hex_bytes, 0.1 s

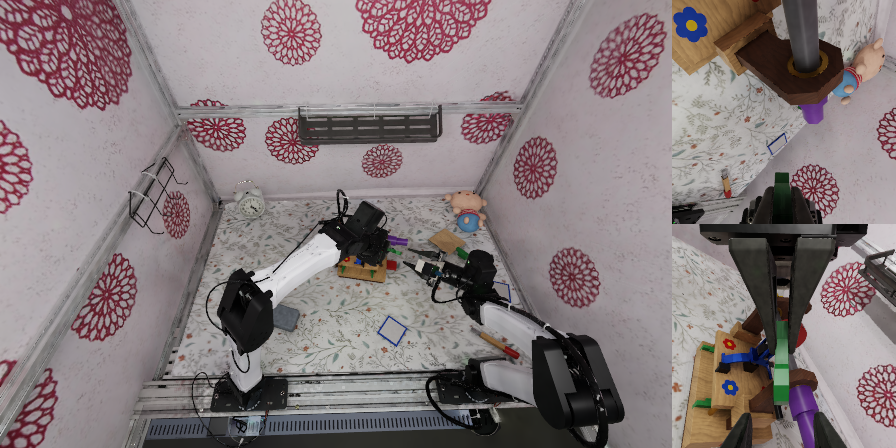R 207 683 444, -83 12 54, 35 -64 68, 34. L 140 671 466, 61 71 35, 36 -64 68, 10. Camera 891, -1 77 64, 100 1 0

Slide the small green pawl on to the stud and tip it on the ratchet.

80080080080B80B801A5F8298127E27F480E80EFFF
